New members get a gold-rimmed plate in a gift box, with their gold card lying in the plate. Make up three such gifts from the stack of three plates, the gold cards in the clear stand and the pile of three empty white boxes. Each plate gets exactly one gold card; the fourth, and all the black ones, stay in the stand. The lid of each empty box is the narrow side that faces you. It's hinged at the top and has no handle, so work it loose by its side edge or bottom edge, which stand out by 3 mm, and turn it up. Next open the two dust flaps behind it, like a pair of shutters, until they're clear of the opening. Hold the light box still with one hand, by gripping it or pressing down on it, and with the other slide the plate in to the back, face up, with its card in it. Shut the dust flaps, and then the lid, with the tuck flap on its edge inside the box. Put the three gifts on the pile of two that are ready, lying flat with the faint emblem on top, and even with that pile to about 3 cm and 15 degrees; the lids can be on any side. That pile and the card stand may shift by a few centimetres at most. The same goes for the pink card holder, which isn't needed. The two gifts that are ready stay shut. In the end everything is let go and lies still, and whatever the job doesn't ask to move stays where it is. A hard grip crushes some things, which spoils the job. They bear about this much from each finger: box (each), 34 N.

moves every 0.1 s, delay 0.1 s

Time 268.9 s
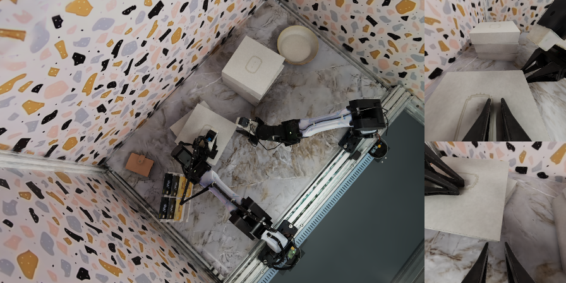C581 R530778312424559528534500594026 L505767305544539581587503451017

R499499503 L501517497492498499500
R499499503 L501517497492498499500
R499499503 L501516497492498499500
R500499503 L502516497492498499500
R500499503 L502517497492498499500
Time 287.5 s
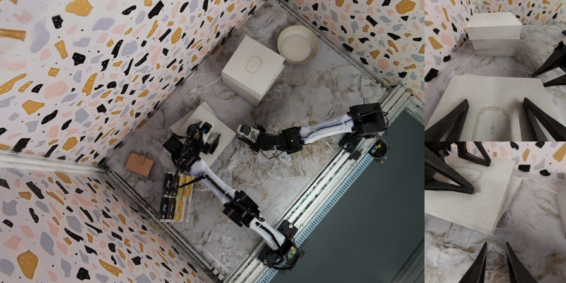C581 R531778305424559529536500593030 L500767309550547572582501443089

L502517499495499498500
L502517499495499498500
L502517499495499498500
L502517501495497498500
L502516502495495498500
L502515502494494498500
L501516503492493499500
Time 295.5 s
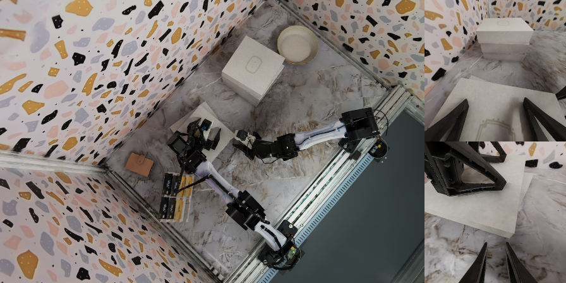C581 R527780297422557525538511592030 L500767314543543579588500452089

R505480489494493505500 L503519494491498499500
R503482491496495504500 L503519494491498499500
R502485493497496503500 L503519494490498499500
R506486499499499502500 L503519494491498499500
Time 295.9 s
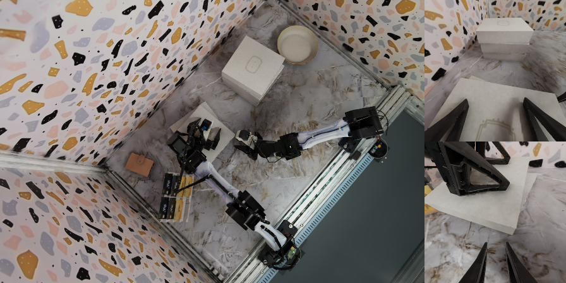C581 R527778296420555522535515592030 L500767314543543579588500452089

R510487503500500502500 L503519494491498499500
R513487506501501501500 L503519494490498499500
R509486505 L503519494490498499500
R507485506502502502500 L503519494491498499500
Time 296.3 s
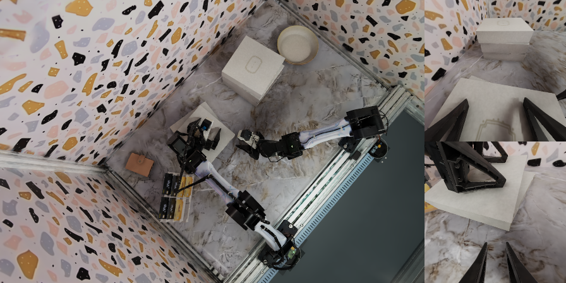C581 R530778297420556523536514592030 L500767314543543579588500452089

R508486506502502502500 L503519494491498499500
R510488508502503502500 L503519494491498499500
R510487508502503502500 L503519494490498499500
R509486508502503502500 L503519494490498499500
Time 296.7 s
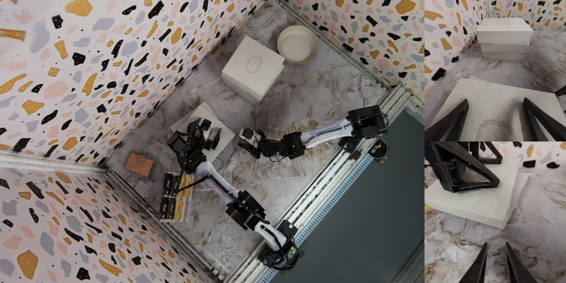C581 R531778298421556526538512592030 L500767314543543579588500452089

R507486506502502502500 L503519494491498499500
R506486504 L503518494491498499500
R505487502 L503519494491498499500
R504488501 L503519494490498499500
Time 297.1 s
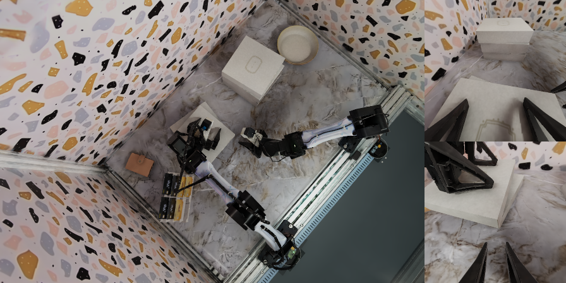C581 R532778300421555529540510591030 L500767314543543579588501452089

R503488501 L503519494490498499500
R503488501 L503519494491498499500
R503489501 L503519494491498499500
R502494500 L503519494490498499500
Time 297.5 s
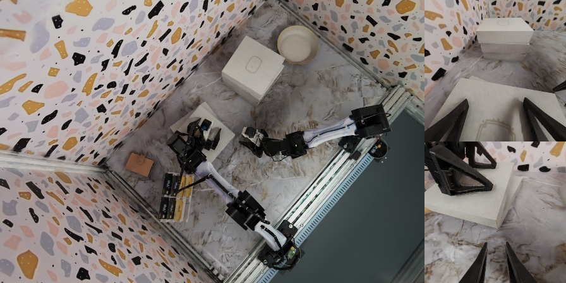C581 R533775300420553528540512591030 L500767314543543579588501452089

L503519494491498499500
R501503500 L503519494491498499500
R501504500 L503519494490498499500
R501504500 L503519494490498499500
R501504500 L503519494491498499500
R501503500 L503519494491498499500
R501503500 L503519494491498499500
R501503500 L503519494490498499500
R501503500 L503519494490498499500
R501503500 L503519494491498499500
R499502499507497497540 L503519494491498499500
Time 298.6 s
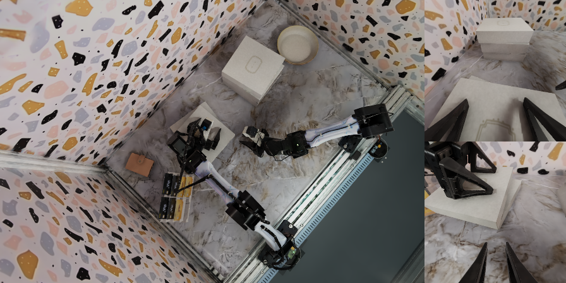C581 R533774300420553529540512591030 L500767314543543579588501452089

R498501498514493494540 L503519494491498499500
R496500497520490492524 L503519494490498499500
R494498496522489492500 L503519494491498499500
R491496495524488492500 L503519494491498499500
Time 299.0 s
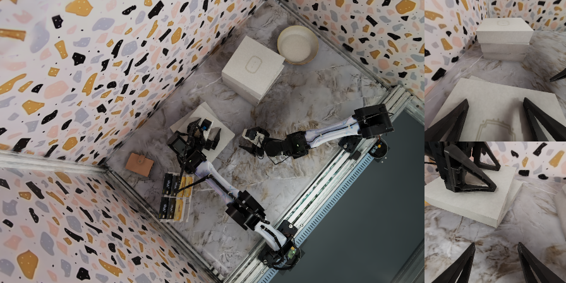C581 R534774300421554530533496594071 L500767314543543579588501452089

R491498496524488492500 L503519494491498499500
R491500496525488490500 L503519494491498499500
R492501497525488490500 L503519494490498499500
R491500496525488490500 L503519494491498499500
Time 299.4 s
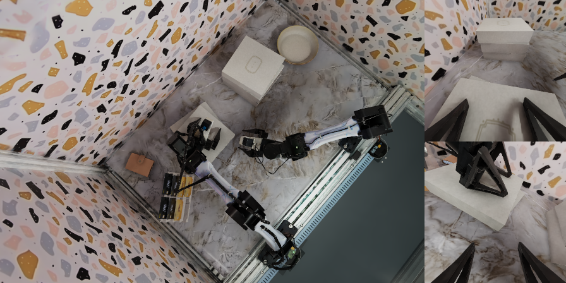C581 R532772299422553533520471594071 L500767314543543579588501452089

R492501496525488490500 L503519494491498499500
R492501496526488490500 L503519494490498499500
R492501496526488491500 L503519494490498499500
R492500496525488491500 L503519494491498499500
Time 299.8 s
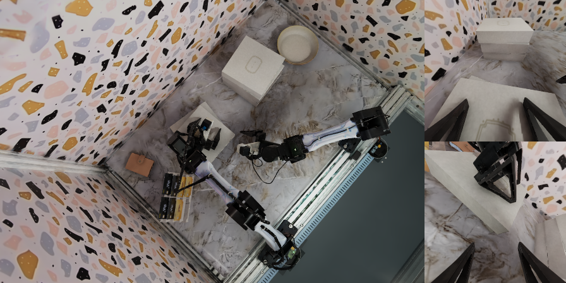C581 R531772298422552536505448585071 L500767314543543579588501452089

R491499496525488491500 L503519494491498499500
R490498496525488491500 L503519494491498499500
R490498496525488491500 L503519494490498499500
R491499496525488491500 L503519494490498499500
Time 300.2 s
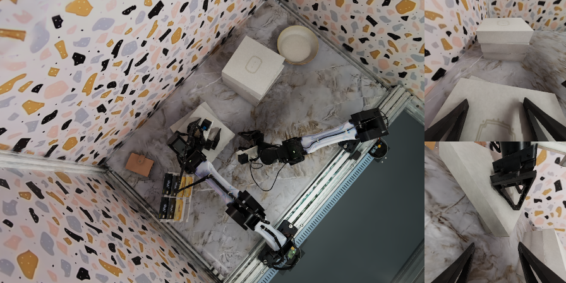C581 R529770297422550539490430571071 L500767314543543579588501452089

R491500496525488490500 L503519494491498499500
R491500496525488491500 L503519494491498499500
R490499495525487491500 L503519494490498499500
R488500497524488492500 L503519494491498499500
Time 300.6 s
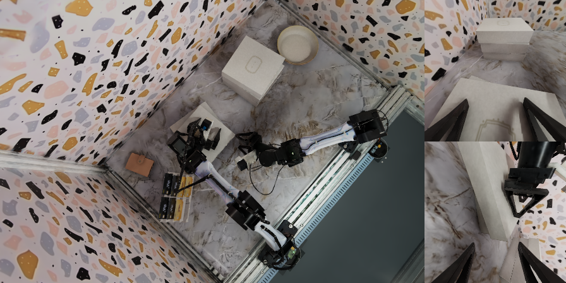C581 R528770296423548541474417550071 L500767314543543579588501452089

R485500498522489493500 L503519494491498499500
R486499499515492496500 L503519494491498499500
R486499500509495499500 L503519494490498499500
R486500502504498501500 L503519494491498499500
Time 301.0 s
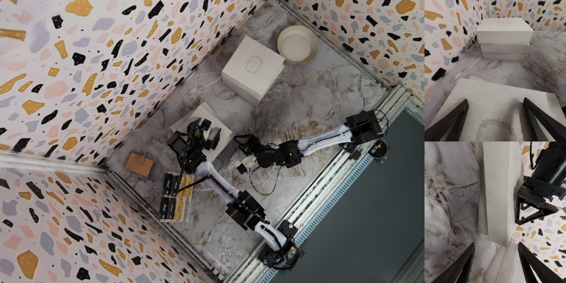C581 R527771296422548542463412531071 L500767314543543579588501452089

R485501502 L503519494491498499500
R485502504 L503519494490498499500
R486501505 L503519494490498499500
R487500505499501503500 L503519494491498499500
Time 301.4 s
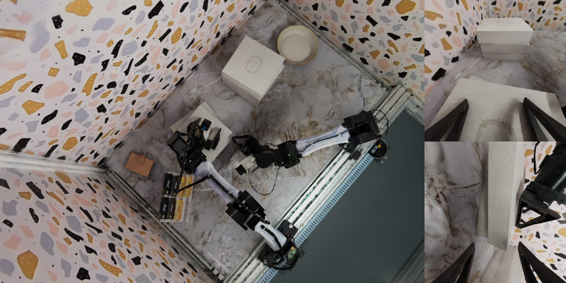C581 R525772296422547542462412528071 L500767314543543579588501452089

R488499503498501503500 L503518494491498499500
R489499502498500503500 L503519494491498499500
R490499502498500503500 L503519494490498499500
R491500502498500503500 L503519494490498499500
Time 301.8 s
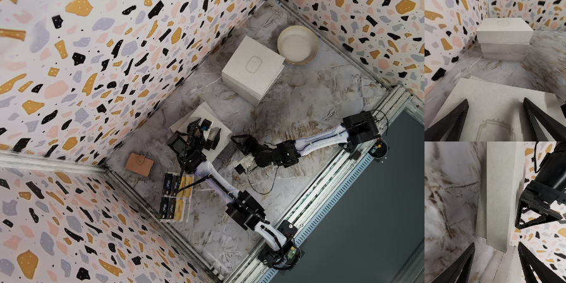C581 R525772297422546542462412528071 L500767314543543579588501452089

R491500502498501503500 L503519494491498499500
R492500501 L503518494491498499500
R494499500 L503519494491498499500
R497499499 L503519494491498499500
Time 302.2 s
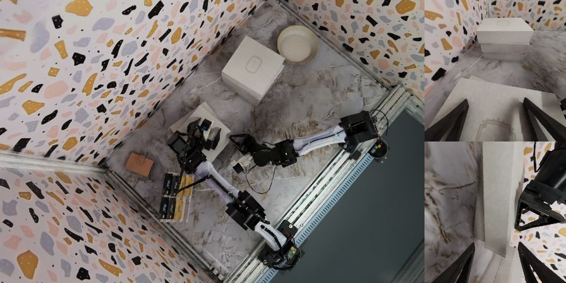C581 R523772298422545542464411529071 L500767314543543579588501452089

L503519494490498499500
L503519494491498499500
L503519494491498499500
L503519494490498499500
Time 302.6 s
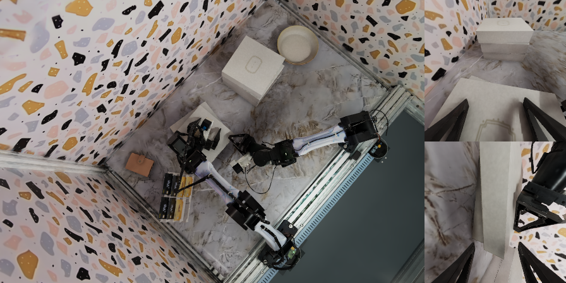C581 R522772297421545542465411529071 L500767314543543579588501452089

R498502502 L503519494490498499500
R496503504 L503519494491498499500
R496503504 L503519494491498499500
R495504505 L503519494491498499500
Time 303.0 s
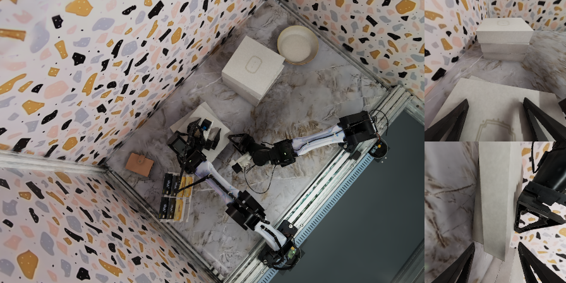C581 R521773298421545542465411530071 L500767314543543579588501452089

R495503504 L503519494491498499500
R495503504 L503519494491498499500
R497501503 L503519494490498499500
R498500501 L503519494491498499500
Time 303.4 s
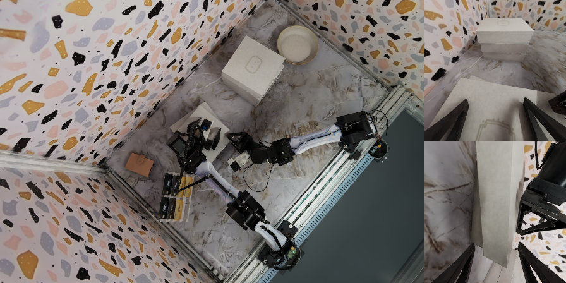C581 R520774300421545542465411531071 L500767314543543579588501452089

L503519494491498499500
L503519494491498499500
L503519494491498499500
L503519494490498499500
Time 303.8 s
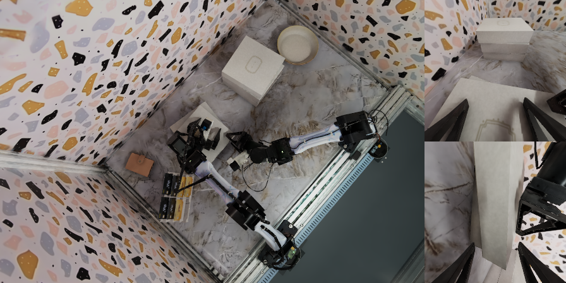C581 R520774300421545542466411531071 L500767314543543579588501452089

L503519494490498499500
L503519494491498499500
L503519494491498499500
L503519494491498499500
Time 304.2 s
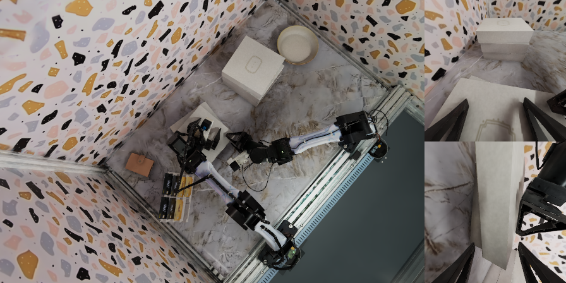C581 R520774300421545542465411530071 L500767314543543579588501452089

L503519494491498499500
L503519494491498499500
L503519494490498499500
R500500500500499500495 L503519494491498499500
R500500500500500500495 L503519494491498499500
R501500500500500500495 L503519494491498499500
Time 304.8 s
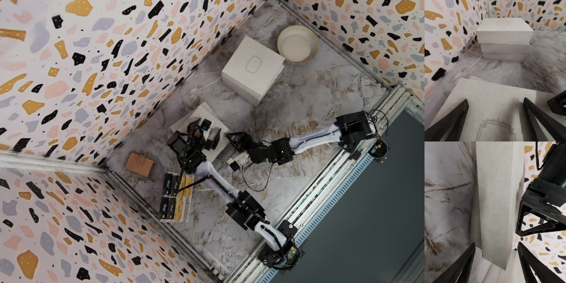C581 R520774299421545542465411530067 L500767314543543579588501452089

R501500500500500499495 L503519494491498499500
R501501500500500499495 L503519494491498499500
R501501500500500499495 L503519494490498499500
R501500500500500500495 L503519494490498499500
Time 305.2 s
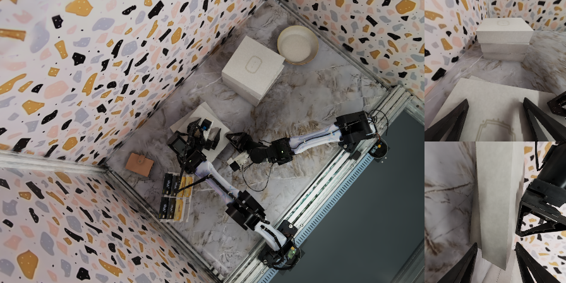C581 R520774299421545542465411530061 L500767314543543579588501452089

R501501501500500500495 L503519494491498499500
R501501500500500499495 L503518494491498499500
R501501500500500499495 L503519494491498499500
R501501500500500500495 L503519494491498499500
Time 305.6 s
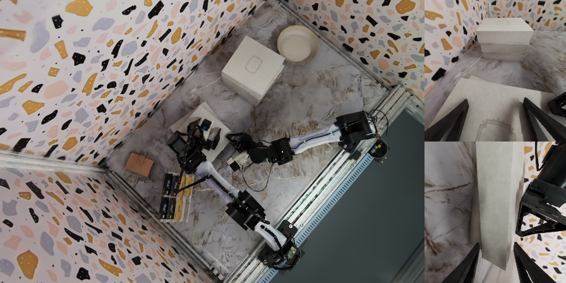C581 R520774299421545542465411530054 L500767314543543579588501452089

R501501500500500500495 L503519494491498499500
R501500501500500500495 L503519494490498499500
R501500501500500500495 L503519494490498499500
R501499501500500500495 L503519494491498499500
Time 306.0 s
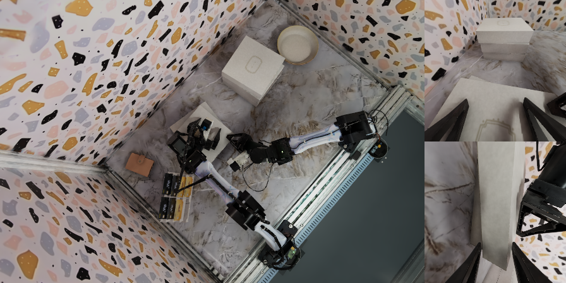C581 R520774299421546541464411530050 L500767314543543579588501452089

R501500501500500500495 L503518494491498499500
R501499501500500500508 L503519494490498499500
R501500501 L503519494491498499500
L503519494491498499500
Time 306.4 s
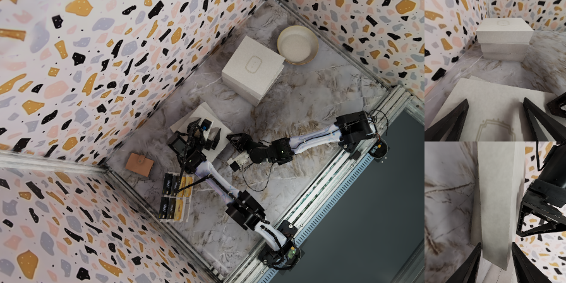C581 R520774299421546541464411530050 L500767314543543579588501452089

L503519494490498499500
L503519494490498499500
L503519494491498499500
L503519494491498499500
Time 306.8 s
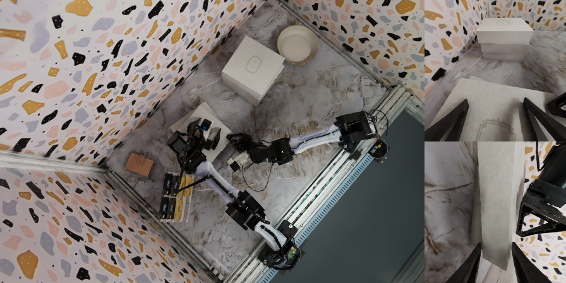C581 R520774299421545541465411529050 L500767314543543579588501452089

L503519494491498499500
L503519494490498499500
L503519494491498499500
L503519494491498499500
L503519494491498499500
L503519494491498499500
R501500500498501498500 L503519494491498499500
R501501500497501497500 L503519494491498499500
R501500500495501494500 L503519494491498499500
R502500499494500492500 L503519494491498499500
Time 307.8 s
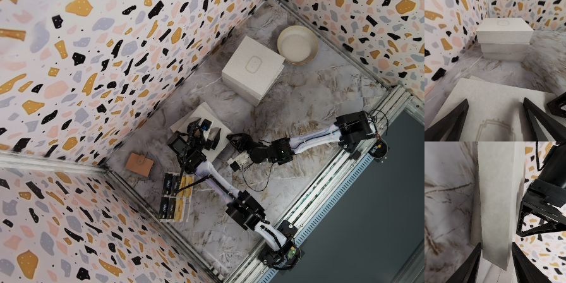C581 R520774299421546541464412530050 L500767314543543579588501452089

R502500499492500490500 L503519494491498499500
R503499499491500489500 L503519494491498499500
R503500498490500488500 L503519494491498499500
R504500497490500487500 L503519494491498499500
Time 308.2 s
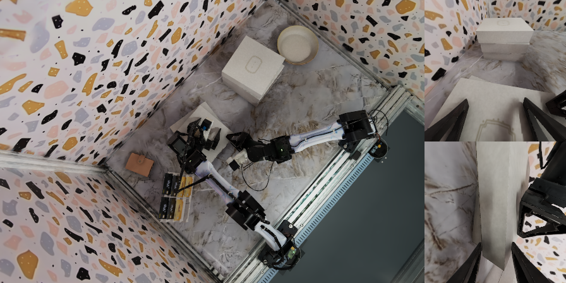C581 R520773299426556537457418537049 L500767314543543579588501452089

R504500497490500487500 L503519494491498499500
R504500497491500487500 L503519494491498499500
R503500496491499488508 L503519494491498499500
R502501494491499489500 L503519494490498499500
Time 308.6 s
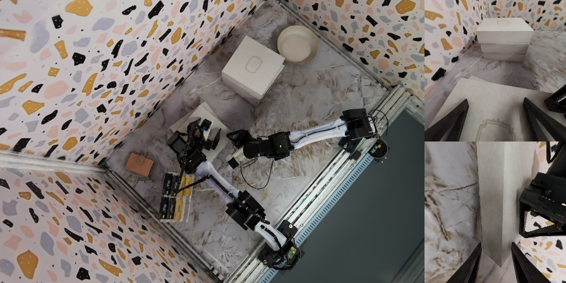C581 R520772300433567532449427545048 L500767314543543579588501452089

R502504494492499490500 L503519494491498499500
R502507494493499490508 L503519494491498499500
R501511494495499492500 L503519494491498499500
R500513495498499494500 L503519494491498499500
